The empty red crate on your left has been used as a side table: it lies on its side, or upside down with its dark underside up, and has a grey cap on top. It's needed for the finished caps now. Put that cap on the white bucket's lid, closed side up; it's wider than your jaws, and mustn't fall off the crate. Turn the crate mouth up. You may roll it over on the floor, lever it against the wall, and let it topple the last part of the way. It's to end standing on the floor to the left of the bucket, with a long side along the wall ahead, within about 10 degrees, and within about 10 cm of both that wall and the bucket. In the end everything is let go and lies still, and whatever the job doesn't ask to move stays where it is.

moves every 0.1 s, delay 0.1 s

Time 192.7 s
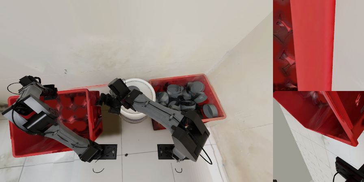C563 R449638293420559487560578482092 L349671334480590539489458590015

L488494511502497503490
L488492508503497503490
L488490506503496503490
L488490506503496503490
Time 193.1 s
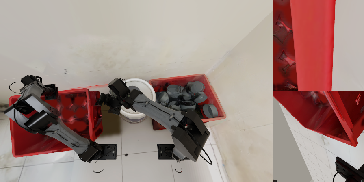C563 R449638293420559487560578482092 L348673335479590538489460591015

L488490506503496503490
L488490506503496503490
L489489506503497503490
L491489506504497503490
L492488505504497503490
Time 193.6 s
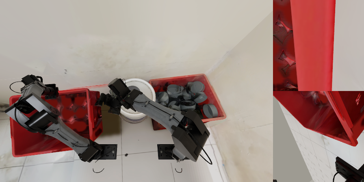C563 R449638293420559487560578482092 L348673336479591537489460591015

L493488505504498503490
L493488505504498502490
L498493510504501501490
L502498514503505500490
L502503517503504500490
L502507518503504499490
L501509518502503499490
